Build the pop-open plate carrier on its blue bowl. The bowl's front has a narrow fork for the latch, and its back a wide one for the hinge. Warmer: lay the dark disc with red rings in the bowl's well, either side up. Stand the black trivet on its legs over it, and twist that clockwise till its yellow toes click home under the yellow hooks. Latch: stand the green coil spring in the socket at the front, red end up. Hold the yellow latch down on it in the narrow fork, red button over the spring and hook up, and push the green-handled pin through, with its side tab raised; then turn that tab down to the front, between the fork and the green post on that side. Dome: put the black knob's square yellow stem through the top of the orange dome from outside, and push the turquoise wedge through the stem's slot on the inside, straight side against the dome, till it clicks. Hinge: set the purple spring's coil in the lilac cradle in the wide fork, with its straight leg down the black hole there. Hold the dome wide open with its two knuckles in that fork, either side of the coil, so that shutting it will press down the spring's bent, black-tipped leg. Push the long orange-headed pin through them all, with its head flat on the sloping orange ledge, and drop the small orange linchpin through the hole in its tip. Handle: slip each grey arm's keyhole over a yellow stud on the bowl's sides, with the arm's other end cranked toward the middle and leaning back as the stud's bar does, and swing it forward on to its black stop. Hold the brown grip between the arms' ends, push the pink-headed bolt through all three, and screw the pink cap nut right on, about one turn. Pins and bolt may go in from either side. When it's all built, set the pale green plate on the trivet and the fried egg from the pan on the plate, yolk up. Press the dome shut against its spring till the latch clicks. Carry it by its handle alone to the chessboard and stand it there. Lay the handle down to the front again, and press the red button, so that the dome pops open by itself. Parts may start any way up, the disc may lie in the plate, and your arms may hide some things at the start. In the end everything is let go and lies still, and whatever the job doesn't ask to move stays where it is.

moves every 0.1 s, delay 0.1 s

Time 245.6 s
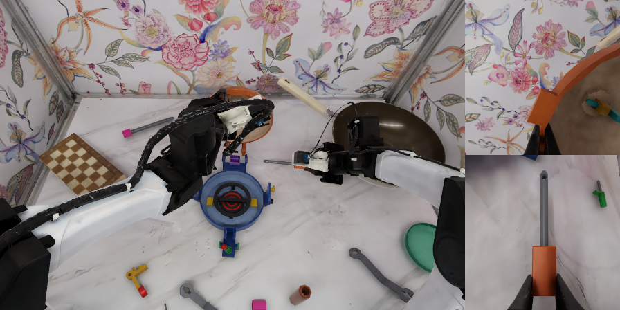C555 R552662358452576544507453588024 L497602365520500598540591492005

R481495502505493505490
R482496502504494505490
R483497501503495505490
R485498500502495505490
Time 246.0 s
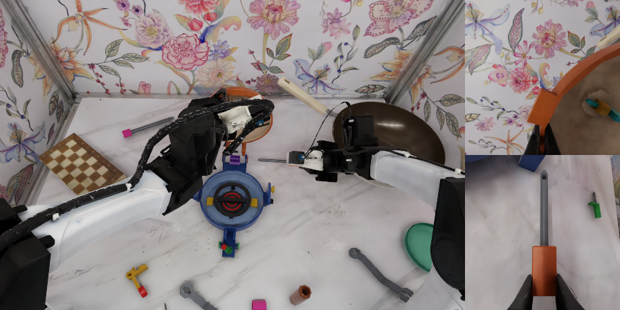C555 R549661359451575545504450587024 L497602365520500598540591492005

R488499500501496505490
R491499500501497505490
R492498500501497505490
R492498501501497505490
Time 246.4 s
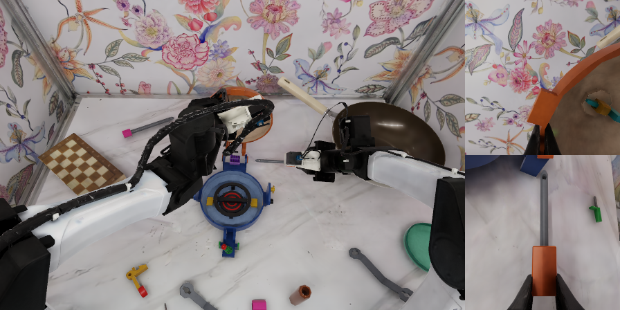C555 R548661359450574545503450587024 L497602365520500598540591492005

R492498500501497505490
R493498500501497504490
R494497500501498503490
R496498499
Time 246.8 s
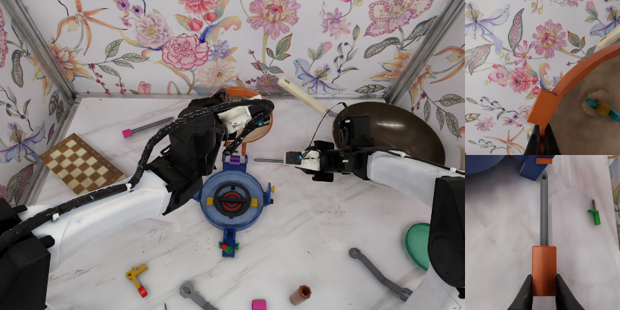C555 R547661359448573545503450586024 L497602365520500598540591492005

R498499499
hold
hold
R501502499
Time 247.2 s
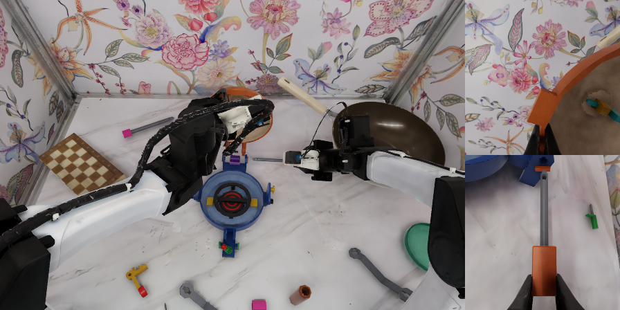C555 R545660359446572544503449586024 L497602365520500598540591492005

R501502499
R501502499
R501502499
R501502499
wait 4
L498499501501500500496
L496498503502499499496
L497500502
L497501502503499498496
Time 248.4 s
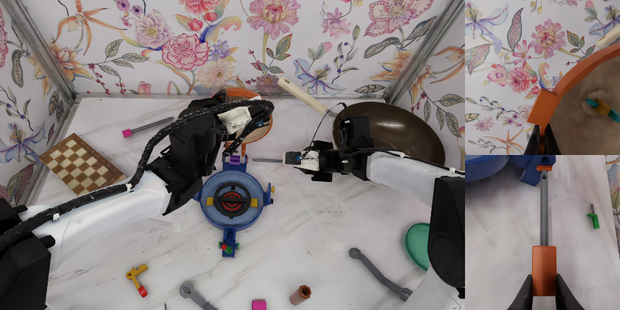C555 R545660359446572544503449586024 L497603365520501598539591491005

L498503502503499498496
L498504503503500498496
L499505503502500499496
L499507504
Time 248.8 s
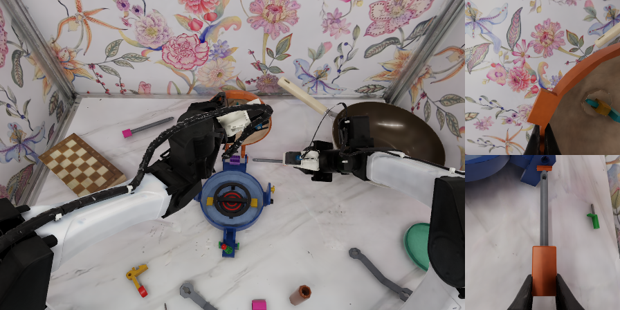C555 R545660359446572544503449586024 L497604364520500598540591492005

R499500501 L498508504
R498500502 L498509505
R497500502 L501508504
R495500502 L503507503
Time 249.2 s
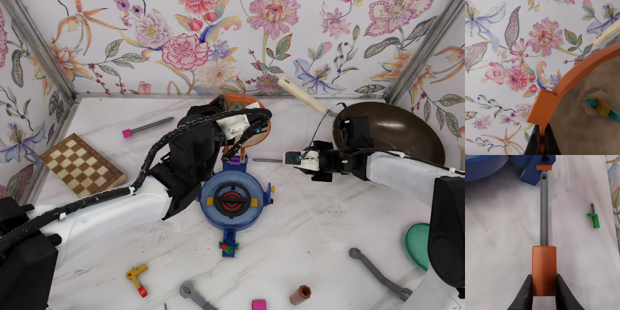C555 R546660359446572544504450586024 L497607364520500598540591492005

R495500502 L503506502
R495500502 L503506502
R495499502 L502507502
R495499502 L501508502
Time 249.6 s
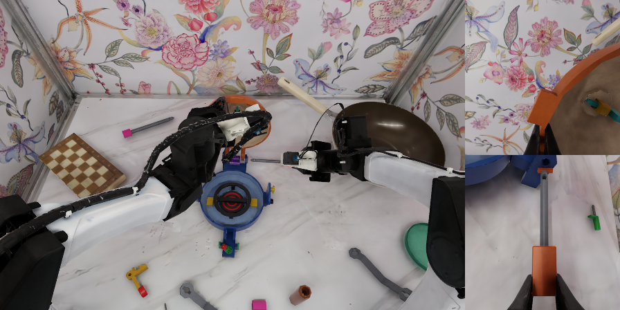C555 R544661359446572544503450586024 L497608365520500598540591492005

R496500502 L501509502
R496500501 L501510502
R498500502 L501511502
R498500501 L501510501500500500496
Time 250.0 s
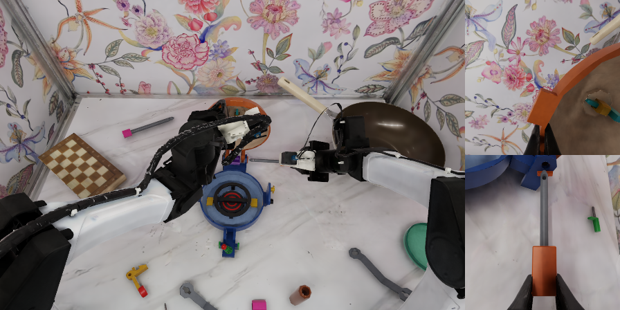C555 R543660359446572544503450586024 L497611365520500598540591492005

L501508501
L501507501500500501496
L501507501
L501507502
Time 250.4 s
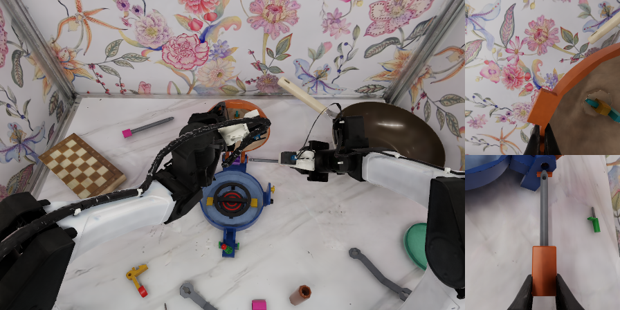C555 R543661359446572544503449586024 L497611364520500598540591492005

L501507502
L501507502
L501507502
L501507502
L501506501
L501503501
hold
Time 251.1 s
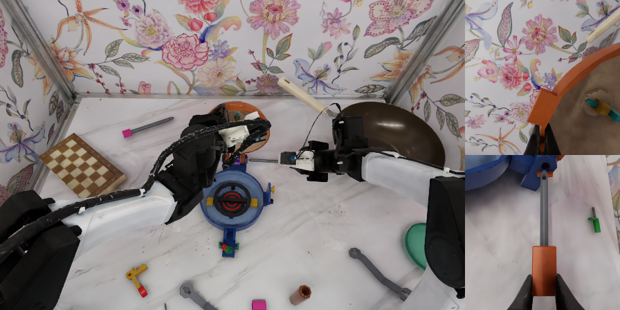C555 R543661359446572544503450586024 L497613365520501598540591491005

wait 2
R500498502501500501490
R499497502
R499498502
R498499501
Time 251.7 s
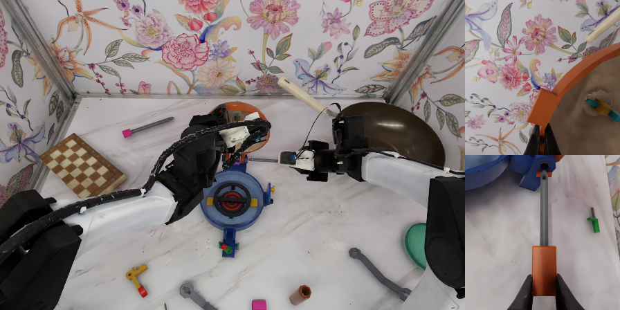C555 R543660359446572545504449586024 L497613365520501598539591491005

R498499501
R497499501
R496499501
R496499501
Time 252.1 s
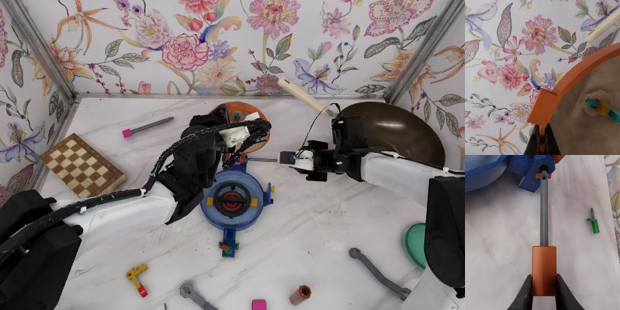C555 R542661359446571545504449586024 L497613365520501598539592491005

R497498501
R497498501
R497498502
R497498502
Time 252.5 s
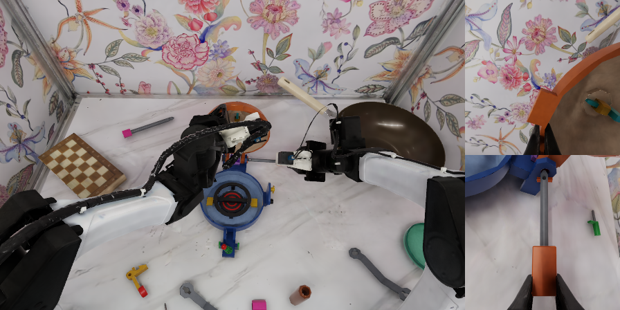C555 R541661359446571544504449586024 L497613365520501598539592491005

R497498502
R497498502
R497498502
R497498502
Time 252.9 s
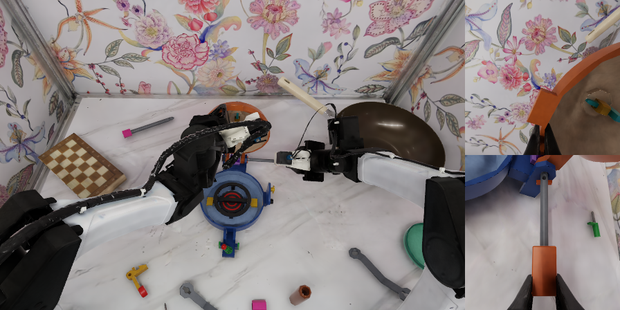C555 R540660359446571545504449586024 L497613365520501598539592491005

R497499502
R497499502
R496499501
R495499501
R495498501
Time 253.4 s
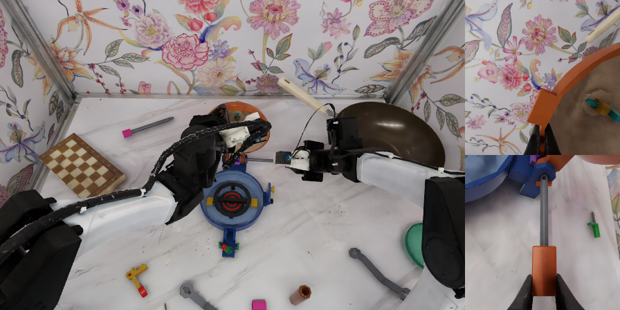C555 R540661359446571545504449586024 L497613365520501598539592492005

R495498501
R496499501
R496498501
R496499501
R497498501
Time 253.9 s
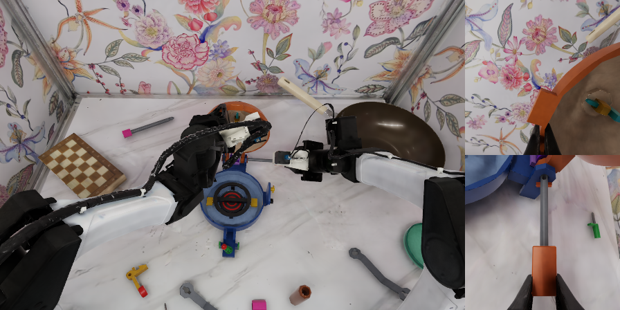C555 R539660359446571545504449586024 L497613365520500598539592492005

R497499501
R498499501
R498499501
hold
hold
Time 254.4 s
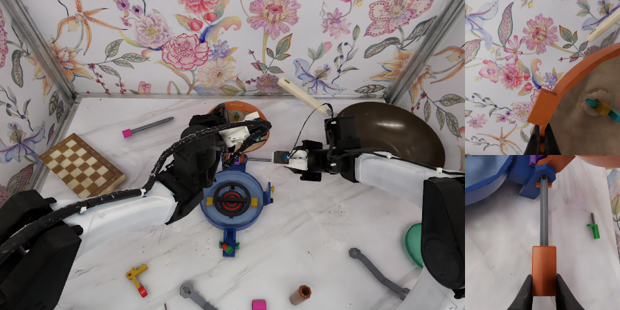C555 R539660360446571545504449586024 L497613365519500598539592492005

hold
R500499501501498501490 L501501499
R501499502501496502490 L501502499
R500499501501497501490 L501502498
R499499500 L501502498
R499499499 L499501500
L498500501
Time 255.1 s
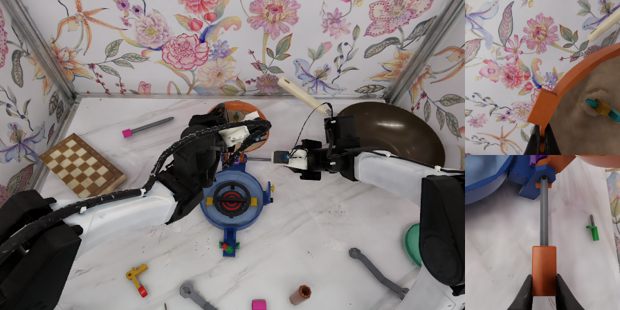C555 R538660360446571545503448586024 L497613365519500598539592492004

R498499499 L498499501
R498499499 L500499501
R497499499 L500499502
R497499499 L500499503
R497499499 L500500502500500499496
R497499499 L499500502
R496499499 L501502500
R496499499 L502503499
R496499500 L502504498
R495499499 L500504498500500500496
R495499499 L500504498
R495499499 L501504497
R495499499 L501504497
R495499499 L501502497
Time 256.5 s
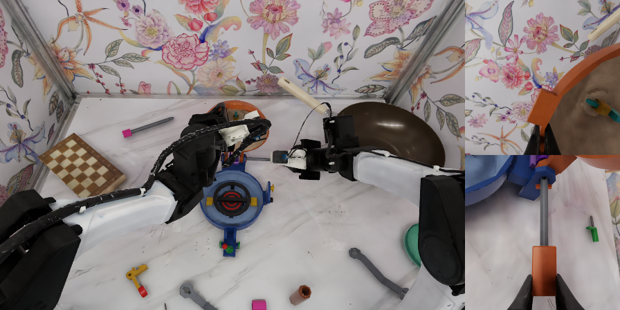C555 R538660360446571545503448585024 L496613365518500598539592493004

R494500499 L500502499
R494500499 L498502501
R495499499 L498502501
R500500498 L499502500
R503500497 L500502499
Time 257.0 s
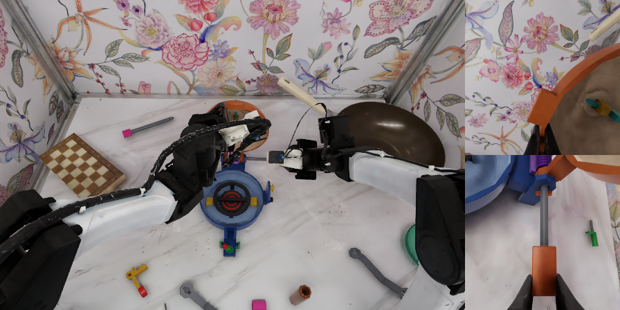C555 R535660361445571545502447585024 L496613365518500598539592493004

R503499498 L500502499
R503500497 L500502499
R503499498 L500502499
R503500497 L500502499
R502499498 L500502499
R502500497 L500503499
R501500497 L500502499
R500500497 L500502499
R500500497 L500502499
R499500497 L500502500
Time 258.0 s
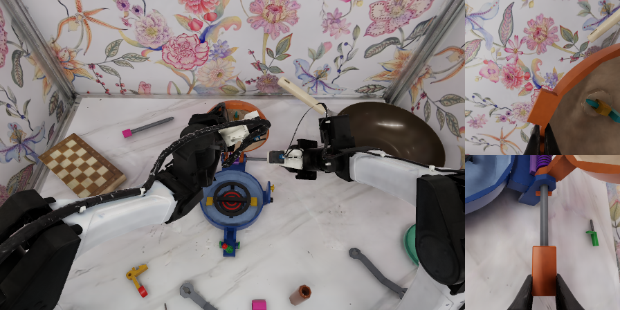C555 R536661361445571545502448585024 L497613365519500598540592492004

R499499498 L499502500
R499499498 L499502500
L499502500
L499502500
L499502499499498500496
R499499499 L500502498
R498499499 L500502498499497500496
R497499500500501500490 L498503499499497500496
R495499500 L499502499499497500496
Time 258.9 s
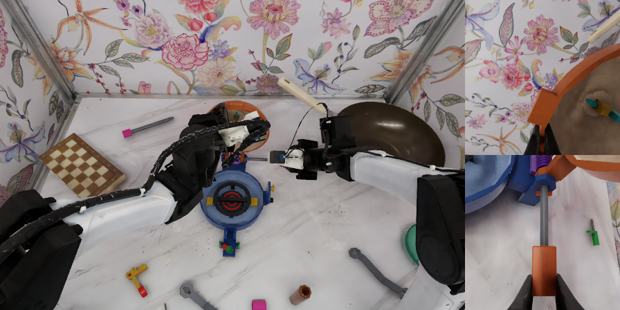C555 R536661360445571544502448585024 L497613365519500598540591492004

R494499500 L501502499
R493499500 L501502499
R491499501 L501502499
R490499501 L501502499
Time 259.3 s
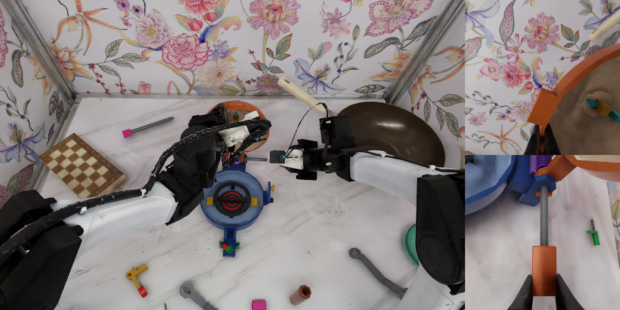C555 R536661360445571544503449586024 L496613365518500598541591493004

R488499501 L502502499
R487499502 L502502500
R487499502 L501502500
R487499502 L501502501
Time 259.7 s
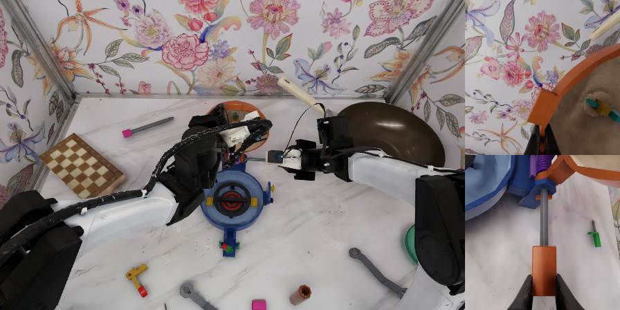C555 R534661360445571544504449586024 L496613364516500599541591494004

R486499502 L501502501
R485499503 L501502501
R485499503 L502502501
R485499503 L502501501
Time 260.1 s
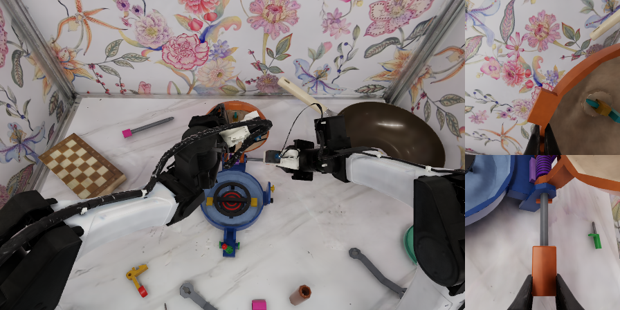C555 R533661360445571544504449586024 L496613364516500599541591494004

R485499503 L502501500
R485499503 L502501501
R485499503 L501502501
R486499503
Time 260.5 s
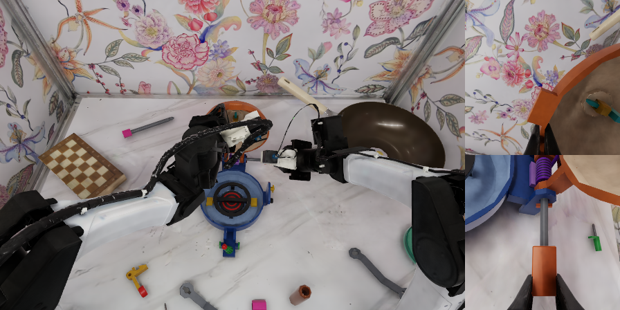C555 R531661360446571545504449586024 L496613365516500599540591493004

R485499503
R485499503
R484499503501498500490
R485499503
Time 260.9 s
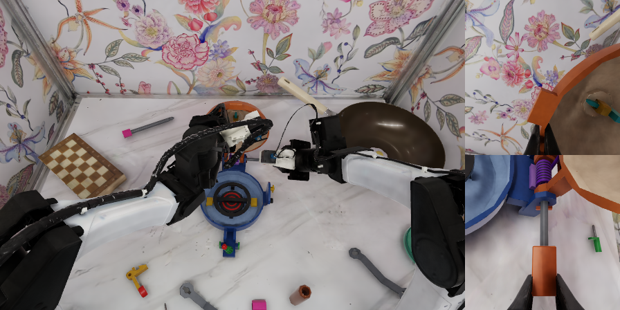C555 R531660360446571545504449586024 L496613365516500599540591493004

R485500502
R486500503
R486500502
R486500503501497501490
R486500502501497501490
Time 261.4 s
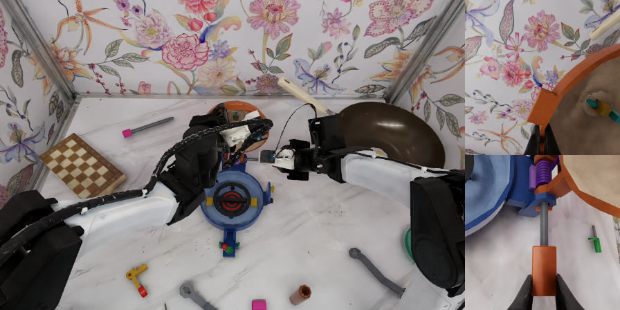C555 R530660360446572545504449586024 L497613365516500599540591493004

R488500502
R492500501
R496500501
R498500501
